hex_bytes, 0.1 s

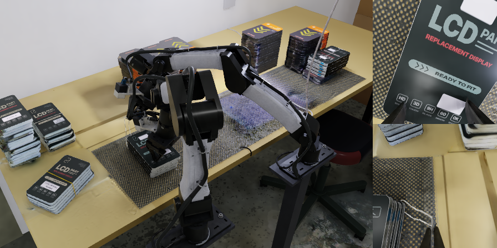R -198 735 997, -58 71 -40, -57 0 82, 2. L -80 751 832, -19 97 13, 52 -1 85, 66. Camera 816, 0 61 79, 100 1 0

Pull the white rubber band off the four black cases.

87F7F18607D5823828FFF800800800800800800484
